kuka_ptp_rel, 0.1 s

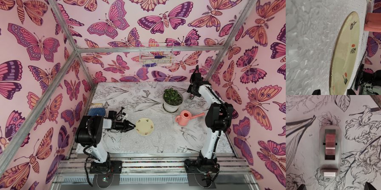R joints 0 119 104 -46 18 27, 513 -362 141, 46 -32 -83, -55 -84 2, 61. L joints -4 101 34 -5 60 -21, 263 140 30, 12 -88 -45, 7 -45 89, 27. Camera -117 60 895, 63 0 -78, -1 -100 -1

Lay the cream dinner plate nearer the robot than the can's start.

R: PTP_REL {A1 0.07, A2 -0.03, A3 -0.18, A4 0.17, A5 0.19, A6 -0.04}
R: GRIP(59.7)
L: GRIP(26.2)
